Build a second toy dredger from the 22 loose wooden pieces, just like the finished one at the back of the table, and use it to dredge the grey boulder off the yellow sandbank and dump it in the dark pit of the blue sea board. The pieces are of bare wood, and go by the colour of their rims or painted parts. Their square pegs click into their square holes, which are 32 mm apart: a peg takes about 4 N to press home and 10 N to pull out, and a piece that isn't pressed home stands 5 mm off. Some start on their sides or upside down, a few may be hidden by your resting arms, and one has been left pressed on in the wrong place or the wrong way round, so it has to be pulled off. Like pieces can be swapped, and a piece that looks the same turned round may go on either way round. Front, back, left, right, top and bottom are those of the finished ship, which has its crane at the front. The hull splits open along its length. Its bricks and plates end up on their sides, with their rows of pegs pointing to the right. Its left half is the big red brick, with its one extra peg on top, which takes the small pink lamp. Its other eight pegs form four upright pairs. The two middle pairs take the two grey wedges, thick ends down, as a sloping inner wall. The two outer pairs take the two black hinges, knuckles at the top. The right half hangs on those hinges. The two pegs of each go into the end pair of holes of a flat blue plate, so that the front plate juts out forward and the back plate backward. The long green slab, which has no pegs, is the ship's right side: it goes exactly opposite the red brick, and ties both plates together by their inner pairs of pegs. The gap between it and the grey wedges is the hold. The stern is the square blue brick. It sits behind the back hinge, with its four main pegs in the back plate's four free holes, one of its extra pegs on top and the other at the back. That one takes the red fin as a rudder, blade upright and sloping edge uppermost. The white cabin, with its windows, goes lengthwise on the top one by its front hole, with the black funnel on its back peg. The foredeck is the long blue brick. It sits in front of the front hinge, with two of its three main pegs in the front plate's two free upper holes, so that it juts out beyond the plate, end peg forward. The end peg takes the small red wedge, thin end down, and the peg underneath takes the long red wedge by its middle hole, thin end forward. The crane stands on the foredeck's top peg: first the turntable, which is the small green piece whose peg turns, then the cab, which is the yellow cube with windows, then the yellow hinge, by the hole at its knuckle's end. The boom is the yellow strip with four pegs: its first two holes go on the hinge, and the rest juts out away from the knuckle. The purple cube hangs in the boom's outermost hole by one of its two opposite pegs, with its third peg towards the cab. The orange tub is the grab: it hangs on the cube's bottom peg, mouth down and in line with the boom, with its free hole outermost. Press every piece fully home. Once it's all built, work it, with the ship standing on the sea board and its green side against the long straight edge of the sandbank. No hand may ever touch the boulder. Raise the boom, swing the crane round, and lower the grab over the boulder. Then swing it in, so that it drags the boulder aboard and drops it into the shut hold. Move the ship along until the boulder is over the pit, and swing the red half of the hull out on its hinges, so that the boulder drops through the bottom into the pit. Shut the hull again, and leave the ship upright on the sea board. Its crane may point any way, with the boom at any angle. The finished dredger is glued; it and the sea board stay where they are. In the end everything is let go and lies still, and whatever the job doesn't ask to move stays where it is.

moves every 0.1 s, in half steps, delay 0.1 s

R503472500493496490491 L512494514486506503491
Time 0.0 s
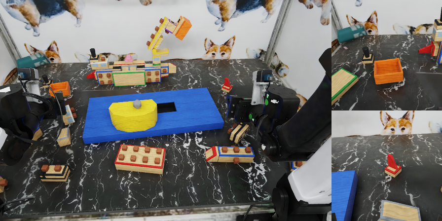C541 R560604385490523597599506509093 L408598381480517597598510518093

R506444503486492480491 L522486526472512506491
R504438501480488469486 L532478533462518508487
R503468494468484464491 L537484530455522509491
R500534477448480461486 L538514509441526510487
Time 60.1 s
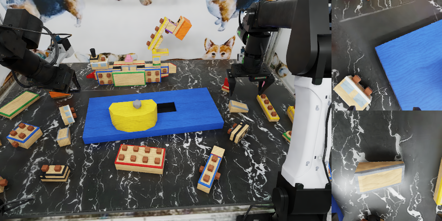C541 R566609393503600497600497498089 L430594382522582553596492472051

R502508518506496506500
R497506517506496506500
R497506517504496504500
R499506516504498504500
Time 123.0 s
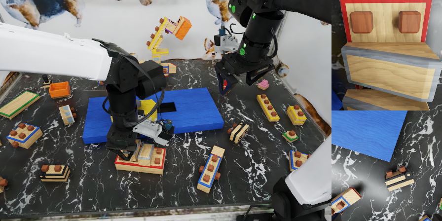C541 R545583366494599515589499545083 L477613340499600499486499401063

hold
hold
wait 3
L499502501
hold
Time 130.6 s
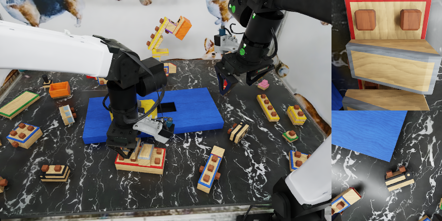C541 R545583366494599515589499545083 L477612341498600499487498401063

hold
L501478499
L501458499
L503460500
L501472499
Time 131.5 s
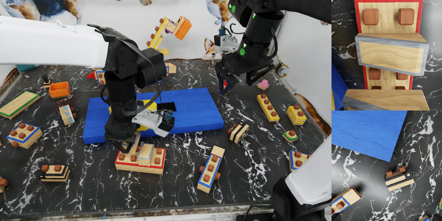C541 R545583366494599515589499545083 L477607341499600499487499401063

hold
hold
hold
hold
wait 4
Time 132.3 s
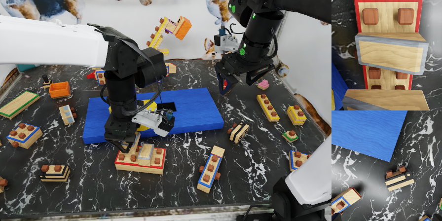C541 R545583366494599515589499545083 L477606341499600499487499401063

hold
L494510500
L487518499
L487528499
L490534499
L497530503
L500522506
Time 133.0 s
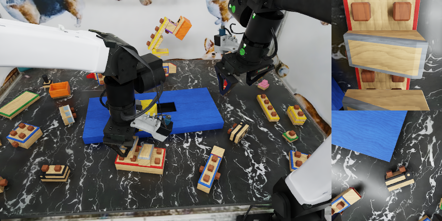C541 R545583366494599515589499545083 L476610340498600498487498401063

L504520504
L509520503
L507524501
L506530500
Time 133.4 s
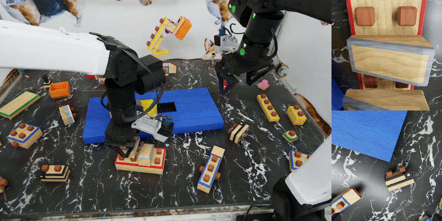C541 R545583366494599515589499545083 L477610341500600500487500401063

L501530499
L499528499
L499524496
L497522497
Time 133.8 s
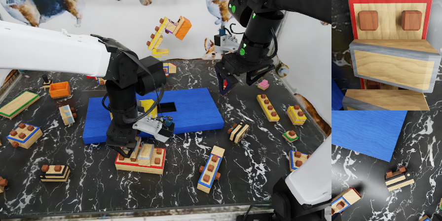C541 R545583366494599515589499545083 L477611341500600500487500401063

L497522497
L497522497
L499520496
L497522494
L496520496
L496520496
L497520497
L497520494
L497520494
L496520496
L496520496
L496520496
L496520496
L497520494
L497518497
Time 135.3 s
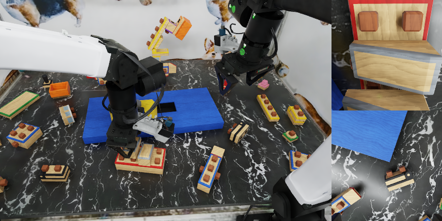C541 R545583366494599515589499545083 L477613341499600499487499401063

L500512497
L501508499
L501506499
L501506499
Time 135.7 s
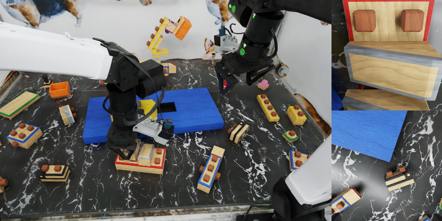C541 R545583366494599515589499545083 L477614341498600499487499401063

L500506497
L500506497
L500506497
L501506499
L501508499500500503490
L501506499
L501506499
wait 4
L501504499
L501508499
L501510499
L501510499
L500510500
L501510499
L501512499
L501516499
L500518500
L501520499
L501520499
L499520499
L499520499
L499520499
L499520499
L499520499
L499520499
L500520497
L499514499
L499508499
L500500497
L501494501
L501488501
L501480501
L503482500
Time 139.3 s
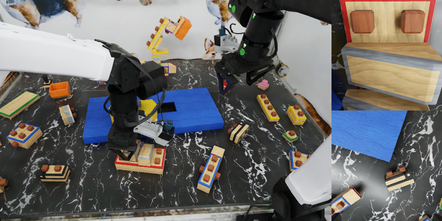C541 R545583366494599515589499545083 L477613341498600499487499401063

L501484499
L500490497
L499490499
L500490500
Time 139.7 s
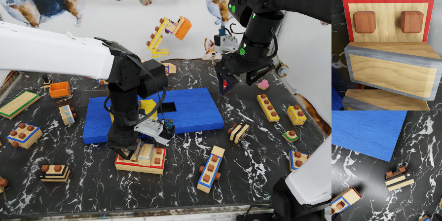C541 R545583366494599515589499545083 L477613341498600499487499401063

L500490500
L500490500
L500490500
L500490500
L500490500
L500492500
L501492501
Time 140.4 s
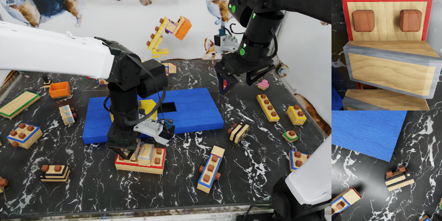C541 R545583366494599515589499545083 L477612341497600499487499401063

L501492501
L501492501
L501492501
L501492501
L501492501
L501492501
L500494500
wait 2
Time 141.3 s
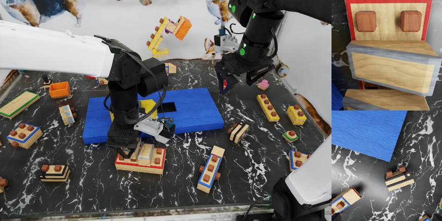C541 R545583366494599515589499545083 L477612341497600499487499401063

hold
L500478500
L500456500
L500460500
L497474497
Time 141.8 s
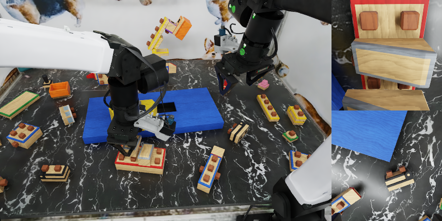C541 R545583366494599515589499545083 L478608342498600500487499401063

L491490494
L493492496
L497494497
L499494499
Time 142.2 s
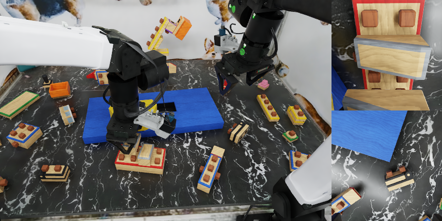C541 R545583366494599515589499545083 L478607341497600498487498401063

L499492499
L499492499
L499492499
L500492500
L500494500
L500494500
L500492500
L500492500
L500494500
L500494500
L500492500
L500492500
L500494500
L500494500
L500492500
L500494500
L500494500
L500494500
L500494500
L492500500
L484508502
L486520500
L493528502
L499530507
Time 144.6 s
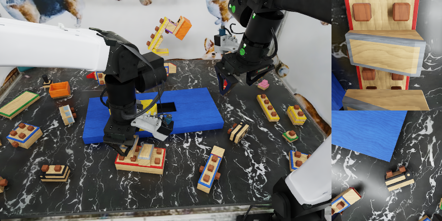C541 R545583366494599515589499545083 L476609340496600498487498401063

L503522508
L506520508
L509518506
L509524503
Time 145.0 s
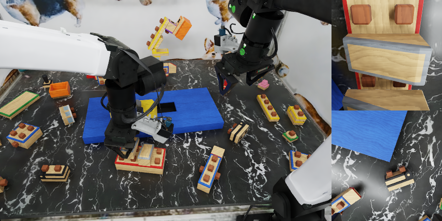C541 R545583366494599515589499545083 L477610340498600500487499401063

L507530501
L504530501
L501528501
L500526500
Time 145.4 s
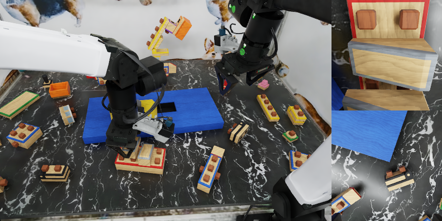C541 R545583366494599515589499545083 L477611341499600500487500401063

L499524499
L499524499
L499524499
L499524499
L497524497
L499524499
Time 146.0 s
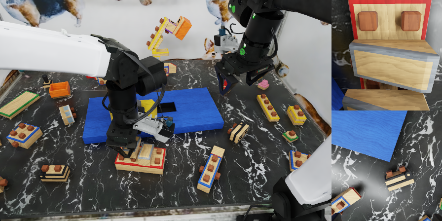C541 R545583366494599515589499545083 L477612341499600500487500401063

L499520499
L500514500
L499514499
L499514499
L499514499
L499512499
L499512499
L499512499
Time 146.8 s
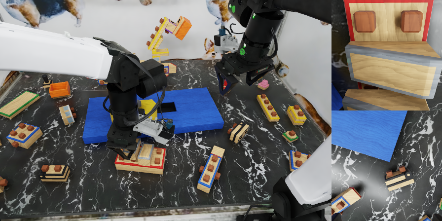C541 R545583366494599515589499545083 L477613341498600500487500401063

L500510500
L499510499
L499510499
L499510499
L499510499
L499510499
L499508499
L499508499
L499508499
L500508500
L500508500
L500508500
L500506500
L500506500
L500506500
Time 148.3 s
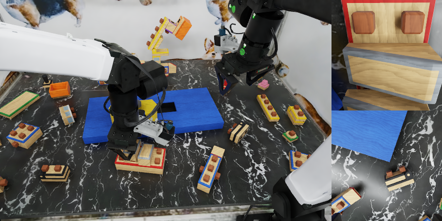C541 R545583366494599515589499545083 L477614341498600500487499401063

L500504500
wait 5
L499506499
L499508499
L499510499
L499512499
L499512499
L499510499
L499514499
L499516499
L499518499
L499522499
L499522499
L497522497
L497522497
L496522496
L496522496
L497522497
L497522497
L497522497
L497514497
L497508497
L497502497
L499494499
L499488499
L499480499
L499480499
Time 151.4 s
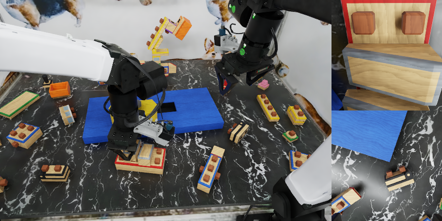C541 R545583366494599515589499545083 L477614341498600499487499401063

L501482501
L501486501
L501486501
L501486501
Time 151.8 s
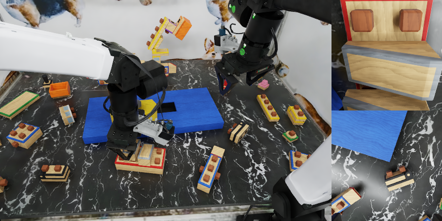C541 R545583366494599515589499545083 L477613341497600499487499401063

L503486500
L503488500
L501488501
L503488503
L501488501
L504488501
L503488503
L503488503
L503486503
L503488503
L503488503
L501488501
L503488500
L503488500
L501488501
L501488501
L503488503
L501488501
L501488501
L501488501
L507488498
L510488496
L508496497
L507504496
L504506499
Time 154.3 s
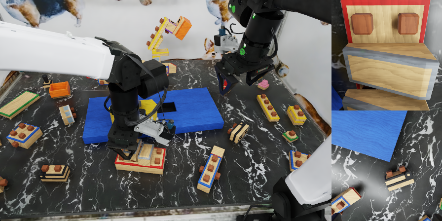C541 R545583366494599515589499545083 L478613340497600499487499401063

L503506500
L503504500
hold
hold
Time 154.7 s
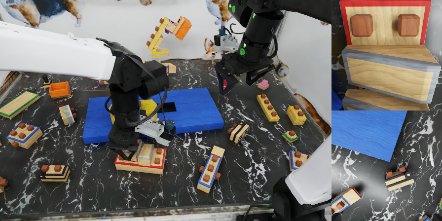C541 R545583366494599515589499545083 L478613340498600499487499401063

hold
hold
hold
hold
hold
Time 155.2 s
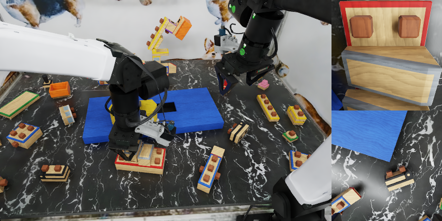C541 R545583366494599515589499545083 L478614340498600499487499401063

hold
L501498499
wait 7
L500502500
L499504499
L499506499
L500508500
L499508499
L500506500
L500508500
L500510500
L500512500
L500514500
L499514499
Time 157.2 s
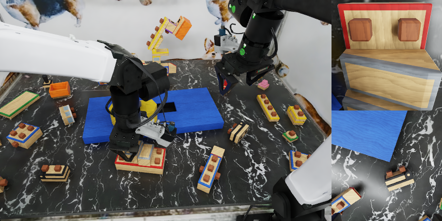C541 R545583366494599515589499545083 L478615340498600499487499401063

L497512500
L497508500
L497506500
L497506500
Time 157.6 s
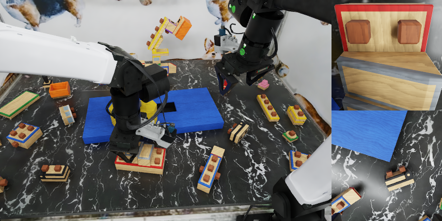C541 R545583366494599515589499545083 L478615340498600499487499401063

L497506500
L497506500
L497504500
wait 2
L491516494497500503490
L487526490496500507490
L484534488493500510490
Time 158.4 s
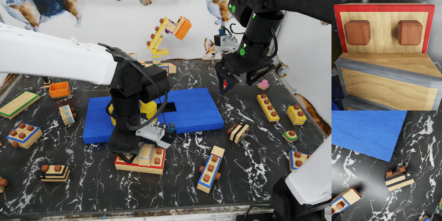C541 R545583366494599515589499545083 L478616340498600499487499401063

L483534486493500510490
L479536485490500513490
L476540482489502514490
L473542479488500516490
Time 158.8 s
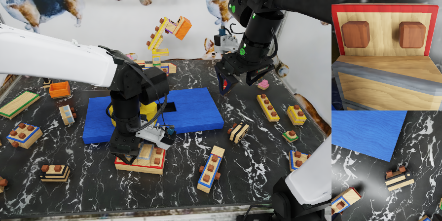C541 R545583366494599515589499545083 L478617340498600500487499401063

L471546478488502519490
L467550477486502520490
L464554474485502521490
L464554474486500520490
L464554474486502520490
L466552475486500520490
L467552477486500520490
L467552477486500520490
L466552475486502520490
L466552475486502520490
L466552475486502520490
L467552477486500520490
L467552477486500520490
L473542479488500516490
L477534483490500513490
L480528486492500511490
L486520489494500509490
L491510494496500504490
L497502497499500501490
L497502497499500501521
L497502497499500501521
L497502497499500501519
hold
